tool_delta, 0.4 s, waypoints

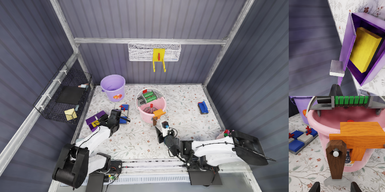R 100 722 342, -41 28 87, 90 0 43, 39. L -302 743 413, -71 45 54, 36 89 -27, 0. Camera 878, 1 76 64, 100 -1 0

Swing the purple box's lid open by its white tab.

R500500501498500501499 L496523508501499510500
